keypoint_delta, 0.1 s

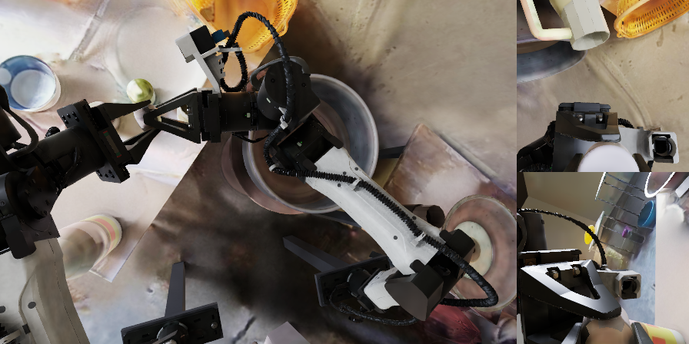R -44 437 92, -99 8 -8, 4 93 38, 33. L -52 435 89, 71 45 54, -42 -34 84, 33. Camera 714, 24 97 3, 97 -24 0

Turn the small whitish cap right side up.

R500500500501530512499469488 L500500500514511472486489528
